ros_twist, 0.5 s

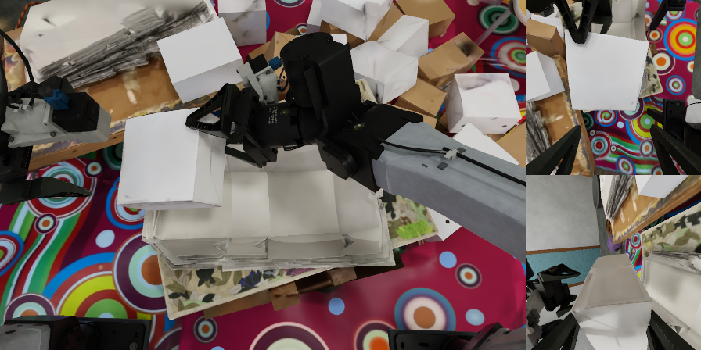R 306 94 197, 5 93 -37, -1 -37 -93, 76. L 246 238 244, 5 -46 -88, -100 -6 -3, 92. Camera 93 2 615, 34 3 -94, 3 -100 -2

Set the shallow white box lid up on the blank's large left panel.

right_twist: {linear: {x: -0.015, y: 0.007, z: -0.015}, angular: {x: 0.01, y: 0.10, z: 0.00}}
right_gripper: {position: 0.073}
left_twist: {linear: {x: 0.000, y: 0.000, z: 0.000}, angular: {x: 0.00, y: 0.00, z: 0.00}}
left_gripper: {position: 0.092}
